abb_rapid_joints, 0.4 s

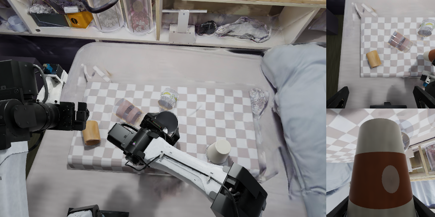R joints 60 117 94 -61 57 -84, 324 33 157, 75 -37 -54, 54 82 19, 81. L joints 13 76 97 -84 6 12, 270 293 314, 47 0 -88, 0 -100 0, 95. Camera 52 27 816, 44 3 -90, 6 -100 0
T_ROB_R: MoveAbsJ [60.2,116.7,93.6,-60.9,57.1,-84.0], vmax, fine, tool0;
T_ROB_R: g_MoveTo 80.7;
T_ROB_L: MoveAbsJ [13.2,75.6,96.6,-83.8,6.2,11.5], vmax, fine, tool0;
T_ROB_L: g_MoveTo 94.6;

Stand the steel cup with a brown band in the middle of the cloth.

T_ROB_R: MoveAbsJ [62.1,119.5,86.1,-50.2,62.1,-96.6], vmax, fine, tool0;
T_ROB_R: g_MoveTo 62.7;
